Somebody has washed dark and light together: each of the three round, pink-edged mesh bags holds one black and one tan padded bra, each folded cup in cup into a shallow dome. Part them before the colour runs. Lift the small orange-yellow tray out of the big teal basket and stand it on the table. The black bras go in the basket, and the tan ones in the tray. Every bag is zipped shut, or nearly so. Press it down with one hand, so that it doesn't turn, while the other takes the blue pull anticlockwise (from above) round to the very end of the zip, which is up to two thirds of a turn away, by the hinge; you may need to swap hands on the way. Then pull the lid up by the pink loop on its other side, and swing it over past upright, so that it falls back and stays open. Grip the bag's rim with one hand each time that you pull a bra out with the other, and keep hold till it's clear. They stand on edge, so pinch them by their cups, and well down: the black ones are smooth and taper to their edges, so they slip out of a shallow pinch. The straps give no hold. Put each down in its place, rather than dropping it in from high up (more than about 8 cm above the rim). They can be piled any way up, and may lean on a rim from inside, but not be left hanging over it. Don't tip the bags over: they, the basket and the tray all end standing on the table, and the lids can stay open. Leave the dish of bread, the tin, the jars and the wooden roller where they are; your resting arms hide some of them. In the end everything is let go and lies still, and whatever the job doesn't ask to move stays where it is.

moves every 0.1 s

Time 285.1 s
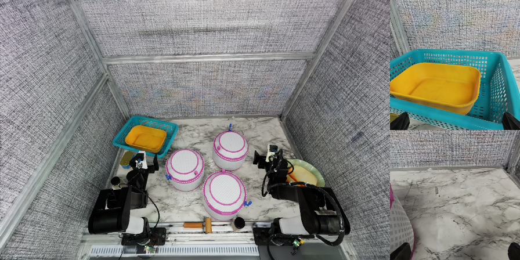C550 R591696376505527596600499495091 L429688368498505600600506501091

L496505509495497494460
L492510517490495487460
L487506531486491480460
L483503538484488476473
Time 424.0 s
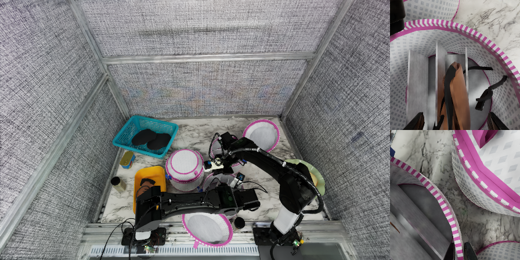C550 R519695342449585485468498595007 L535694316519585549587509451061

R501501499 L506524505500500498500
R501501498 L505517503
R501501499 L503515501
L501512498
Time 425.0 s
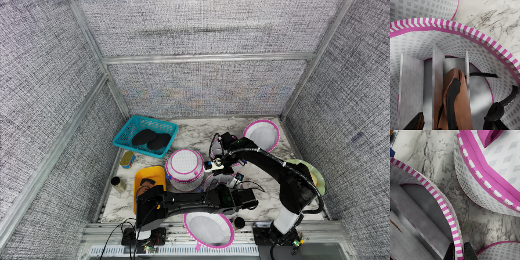C550 R520695341450585484467499594007 L537698318521584549587507452061

L499507499
L498505499
L498504499
L498504499
L498504499
L498504499
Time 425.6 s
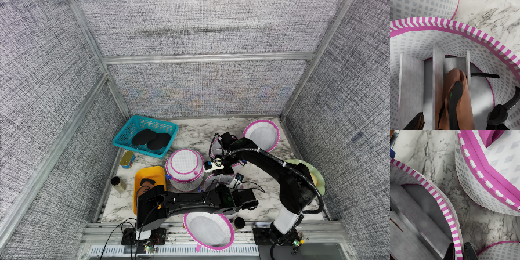C550 R520695341450585483467499595007 L537699318520585549587507452061

R499501502 L499503499
R499501502 L499503499
R499501502 L499502499
R499501502 L499502499499500501460
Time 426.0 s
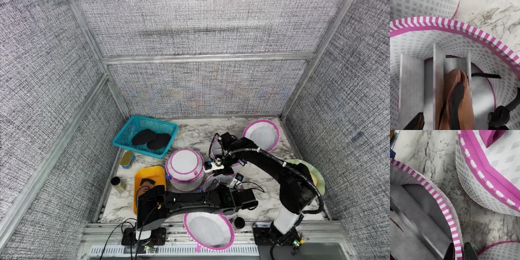C550 R520695341450585483468500595007 L536699318519585550587508452052

R499501502 L498502499499500502460
L500495499499500500460
L500484501501500498476
R500501501501497501494 L500483502501499498482
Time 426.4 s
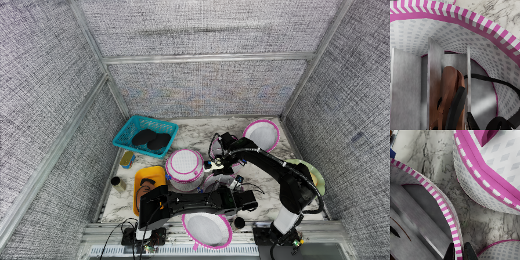C550 R520695341450585484470500595007 L536702317518586548587509451018

R499501501501497501494 L500483503501499498482
R499501501501497501494 L501482503501499497483
L502482503502499497490
L502482503502499497490
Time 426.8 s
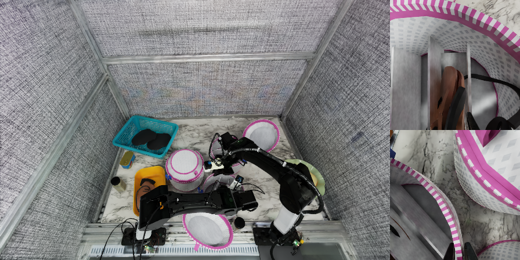C550 R520695341450585483469500595007 L536702317518586547586510451018

L502482504502499497490
L502484504502499497490
L501487503502499497490
L501489503502499497490
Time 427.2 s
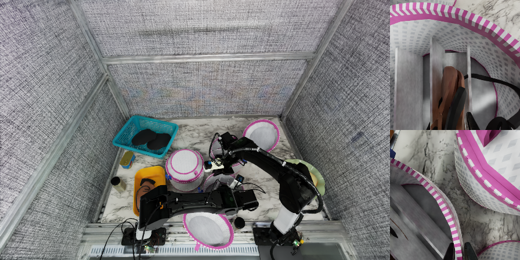C550 R520695341450585483468500595007 L536701317517586547586510451018

L501490503502499497490
L501490503502499497490
L501493503
L501496502
